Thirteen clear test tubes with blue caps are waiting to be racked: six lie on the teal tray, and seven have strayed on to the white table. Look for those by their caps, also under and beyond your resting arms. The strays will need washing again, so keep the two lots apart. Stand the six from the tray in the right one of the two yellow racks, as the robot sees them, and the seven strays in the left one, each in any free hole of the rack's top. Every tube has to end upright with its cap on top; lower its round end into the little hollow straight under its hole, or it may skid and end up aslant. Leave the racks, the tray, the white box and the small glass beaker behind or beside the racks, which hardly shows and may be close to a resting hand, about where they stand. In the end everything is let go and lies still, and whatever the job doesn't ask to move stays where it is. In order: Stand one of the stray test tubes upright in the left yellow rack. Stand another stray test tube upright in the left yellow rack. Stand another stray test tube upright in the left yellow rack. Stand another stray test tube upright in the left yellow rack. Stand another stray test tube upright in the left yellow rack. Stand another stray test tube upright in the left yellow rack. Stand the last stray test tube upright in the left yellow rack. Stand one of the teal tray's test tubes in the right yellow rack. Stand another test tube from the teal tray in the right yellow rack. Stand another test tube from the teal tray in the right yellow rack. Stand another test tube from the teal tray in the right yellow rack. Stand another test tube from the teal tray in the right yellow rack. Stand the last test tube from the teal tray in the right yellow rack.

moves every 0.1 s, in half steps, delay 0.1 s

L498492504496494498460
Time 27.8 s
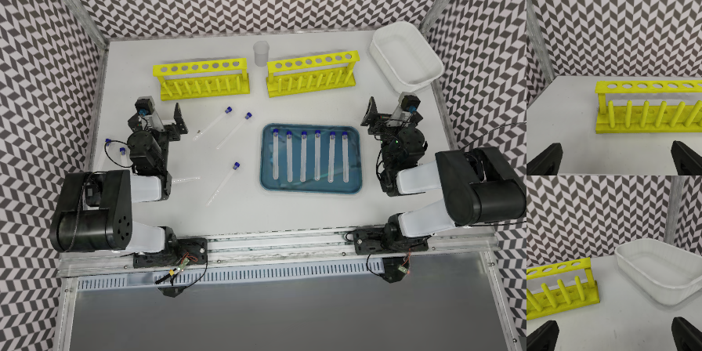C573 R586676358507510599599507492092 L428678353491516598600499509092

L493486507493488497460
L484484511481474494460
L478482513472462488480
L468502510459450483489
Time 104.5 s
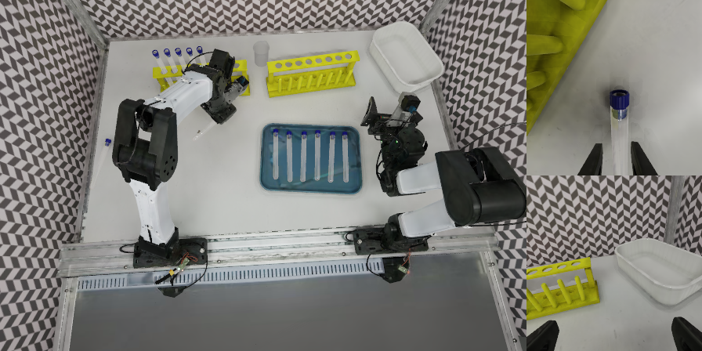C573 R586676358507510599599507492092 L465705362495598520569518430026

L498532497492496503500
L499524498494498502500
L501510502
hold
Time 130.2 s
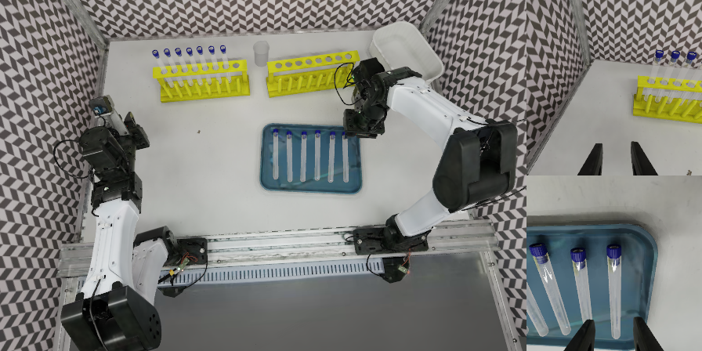C573 R564693338494600497600505495033 L412662338477534591597500525026

R500498503 L498494501
R500498503 L498494501
R500498503 L498494501
L500494503
L501496502
hold
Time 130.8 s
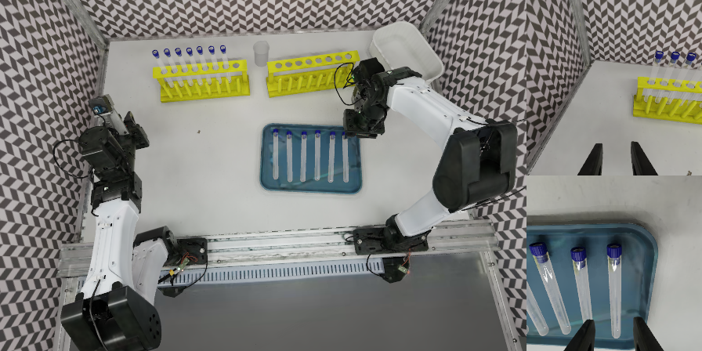C573 R564693338494600497600505495033 L412662338477534591597500525026

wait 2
R500510503499500498500
R500520503496500498500
R500544503489500495500
R500564503485500493500
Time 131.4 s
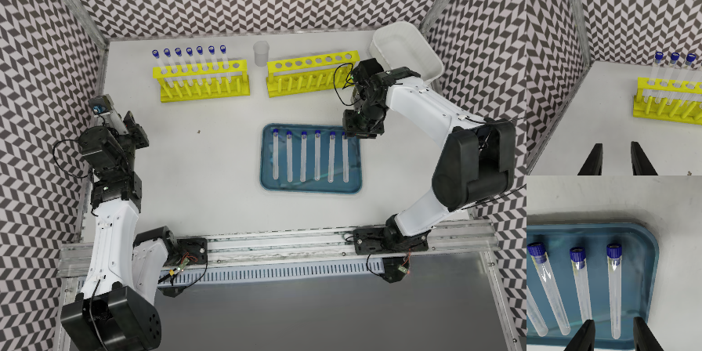C573 R564695337495600494600504495033 L412662338477534591597500525026

R500572503483500493500
R500568503487500495500
R501550504492500496500
R500534507496500498500
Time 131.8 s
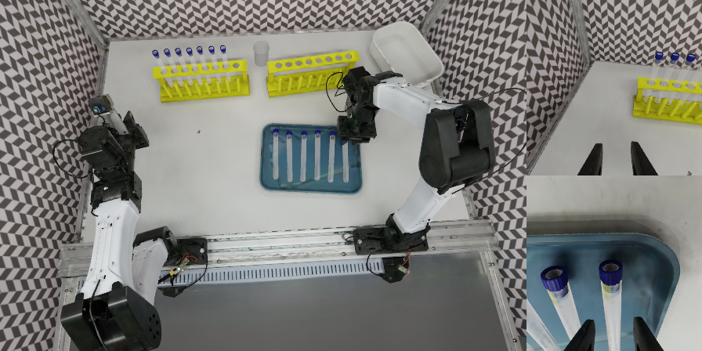C573 R563706337498599485600501495033 L412662338477534591597500525026

R501520504
R501512502
R503506500
R503506500
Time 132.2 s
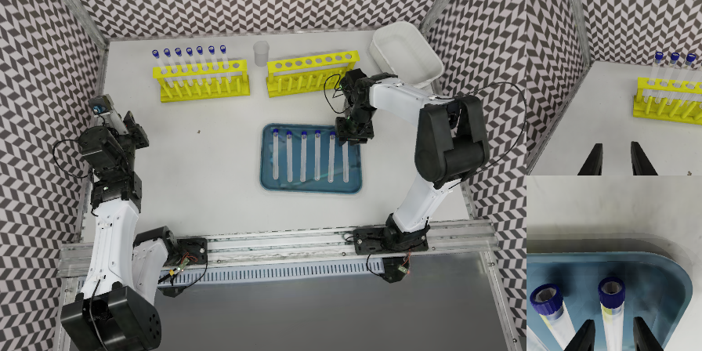C573 R563707338498599485600501495033 L412662338477534591597500525026

R502506499
R502504499
R503504498
R503502498
hold
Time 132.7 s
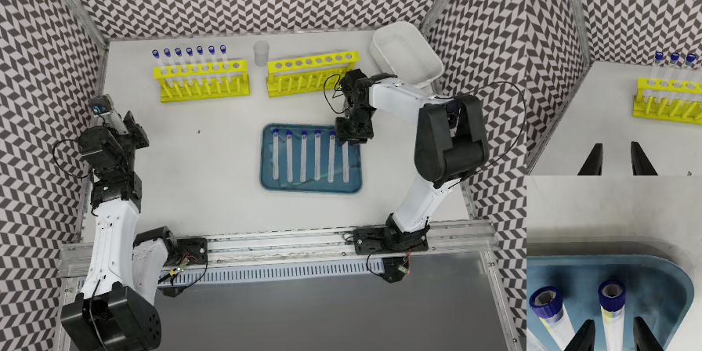C573 R563708338498599485600501495033 L412662338477534591597500525026

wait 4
R502502499499500498467
R502502499499500498467
R502502499499500498486
R502500499499500498486
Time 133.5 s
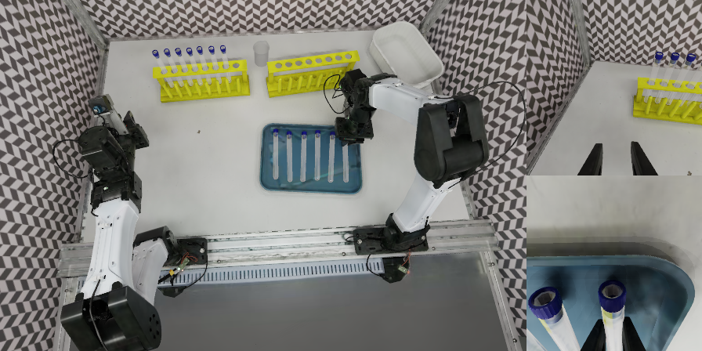C573 R563708338498599485600501495015 L412662338477534591597500525026

R501482502502500499486
R500462507504500499490
R501422519514498500490
R500384532523498501490
R502356565550496502490
R504342593573492503490
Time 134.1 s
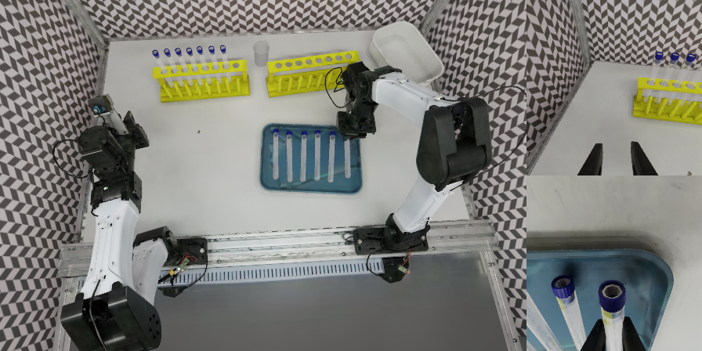C573 R563697343499600493600501495015 L412662338477534591597500525026

R508344616594492502490
R507348639609490502490
R508352648619490502490
R509354645622490503490
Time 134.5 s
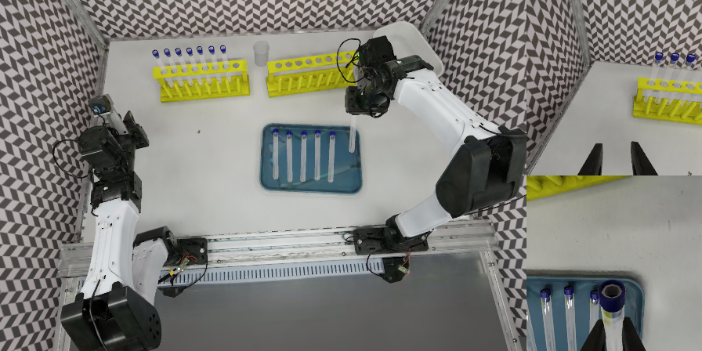C573 R563677358496593537600504500015 L412662338477534591597500525026

R513356640622490503490
R512346638624490503490
R511344627620490504490
R510340615618488505490
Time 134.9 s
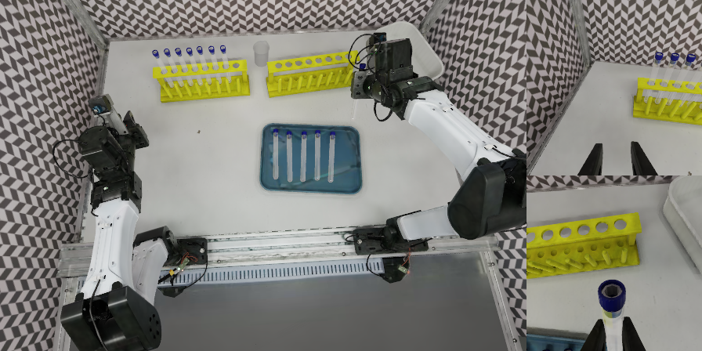C573 R566667374494567574600503506015 L412662338477534591597500525026

R510344601611488505490
R508352587604488505490
R499376582586488504490
R494400575568488503490
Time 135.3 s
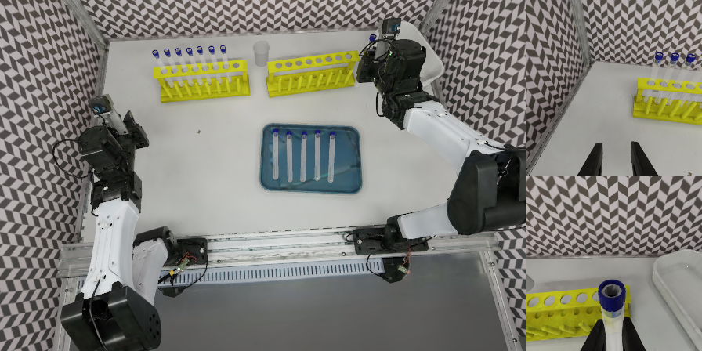C573 R569657388491533594600501509015 L412662338477534591597500525026

R490430558546488502490
R491448546530490501490
R491438529527492500490
R493432517526494502490
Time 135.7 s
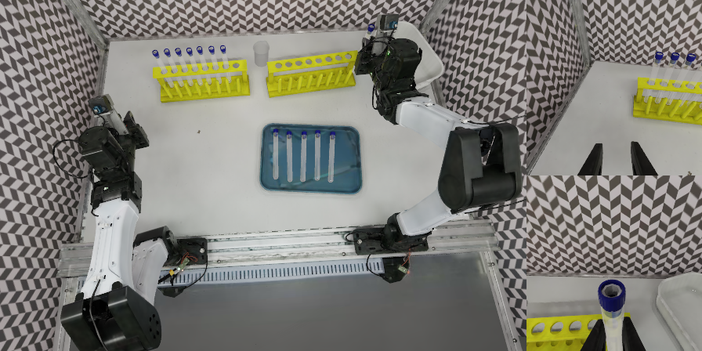C573 R568659395489526596599500511015 L412662338477534591597500525026

R495432511524494500490
R495434511524494500490
R495436511523494501490
R497436510523496501490
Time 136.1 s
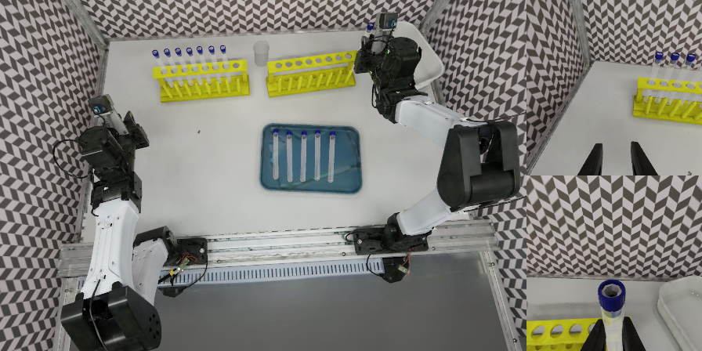C573 R568657395488525596599500513015 L412662338477534591597500525026

R497442507521496502490
R498456504516498501490
R498472501510498500490
R500482500506500501490
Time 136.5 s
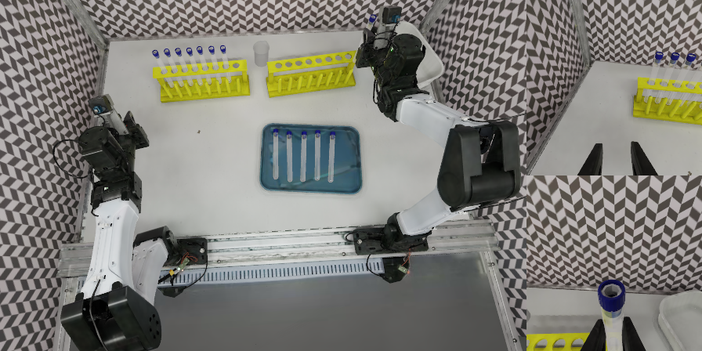C573 R568652396486517598599499514015 L412662338477534591597500525026

R500488497
R500492497
R500494497
R500496497
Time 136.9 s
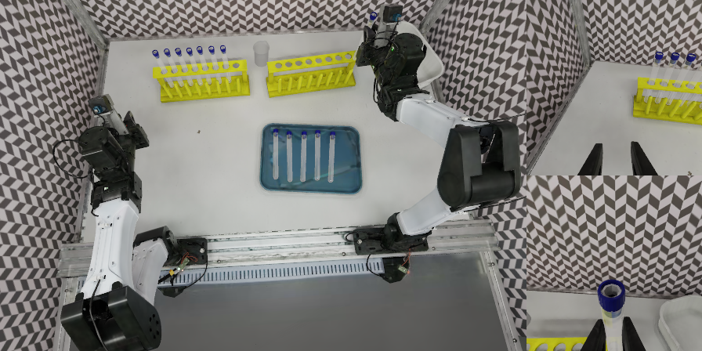C573 R568651397486516598599499514015 L412662338477534591597500525026

R500496497
hold
hold
R500504500
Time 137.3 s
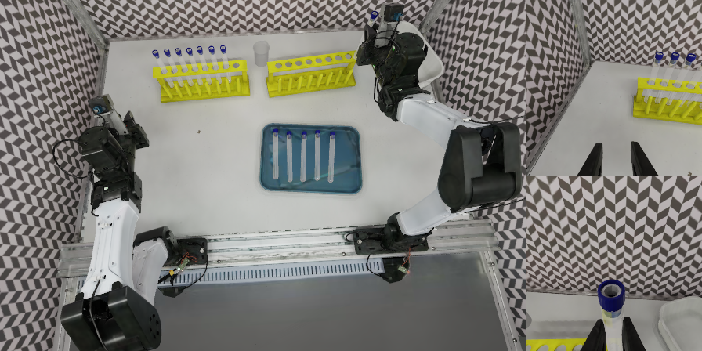C573 R568650396486515598599499514015 L412662338477534591597500525026

R500506500
R500506500
R500506500
R500504500
R493508515
R486510529
R483516546497502502490
R484538558494502502490
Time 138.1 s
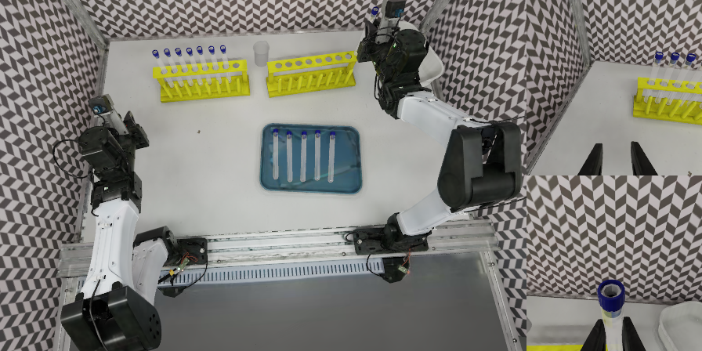C573 R567646399486512598599499514015 L412662338477534591597500525026

R487564544491502501490
R490572524491502501490
R494556509494502502490
R495534506
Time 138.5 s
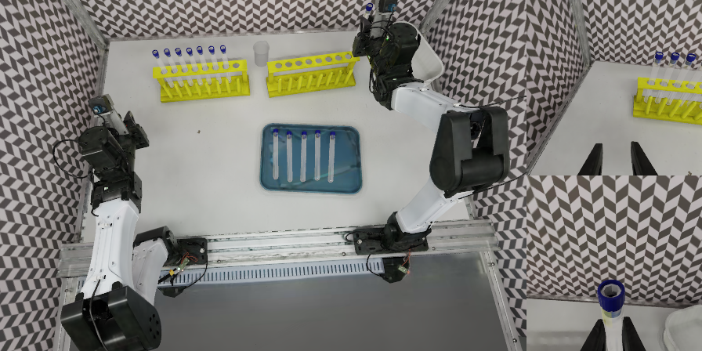C573 R566652404486516598599500514015 L412662338477534591597500525026

R495530503
R495532503
R497536502
R496536501494502502490
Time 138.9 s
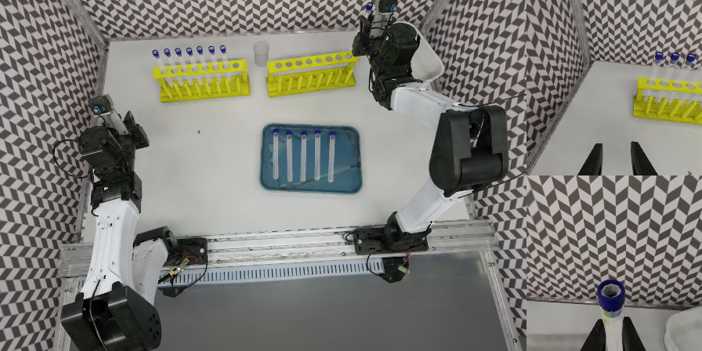C573 R566651405486514598599500514015 L412662338477534591597500525026

R496534501494502502490
R497528500
R500516500
R502504499
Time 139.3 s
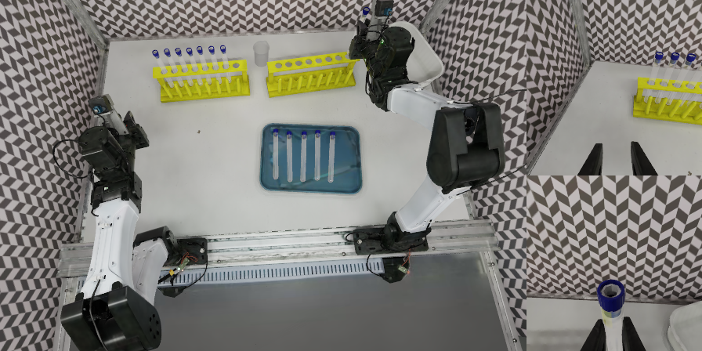C573 R565656405487517598599501513015 L412662338477534591597500525026

hold
hold
R502512496
R503524493
R502540496
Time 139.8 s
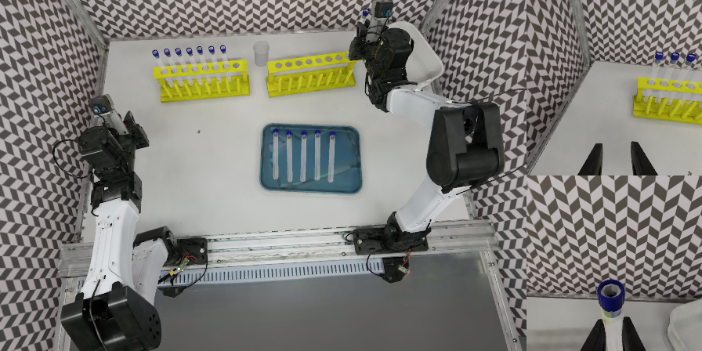C573 R565657404487516598599501513015 L412662338477534591597500525026

R502548499
R502552503
R501554502
R502548503
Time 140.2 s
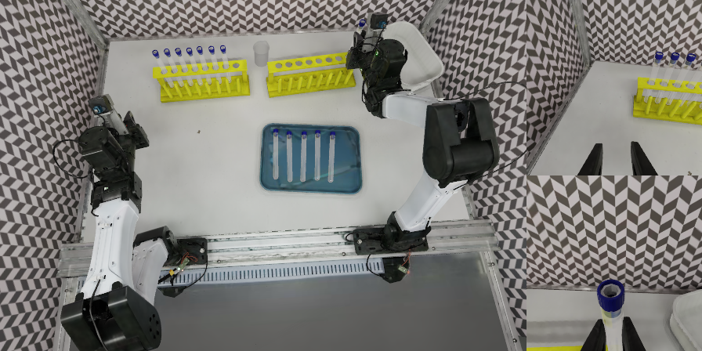C573 R565666404487518597599501513015 L412662338477534591597500525026

R502542503
R502540503504500499490
R502538503
R502530506
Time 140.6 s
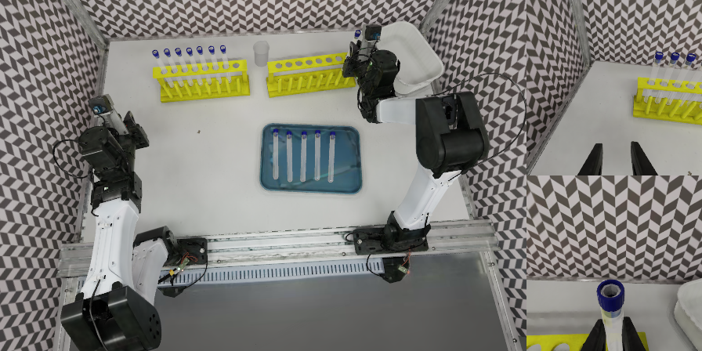C573 R565675404487518597599501513015 L412662338477534591597500525026

R501522509
R503510508
R502500506
R502500503
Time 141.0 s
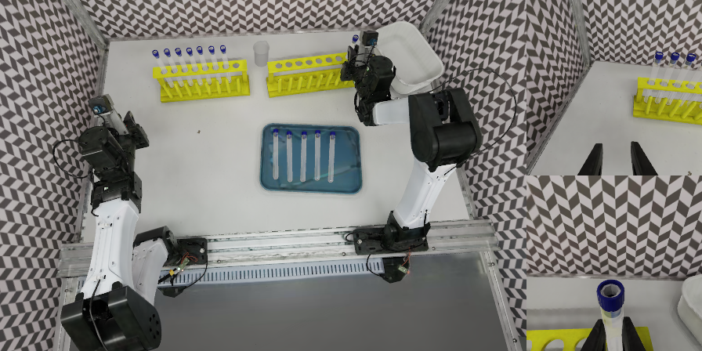C573 R565678404487517598599501513015 L412662338477534591597500525026

R502500503
R502500503
R502500503
R502502503
R502500503
hold
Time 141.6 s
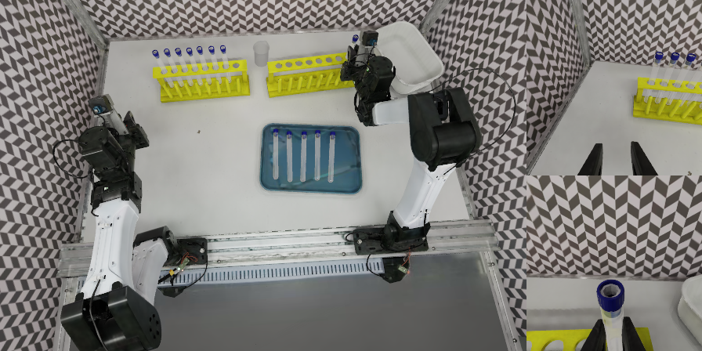C573 R565678404487517598599501513015 L412662338477534591597500525025

hold
R500500503502500499514
R500500503502500499511
R499480488502500499509
R502456474504500499500
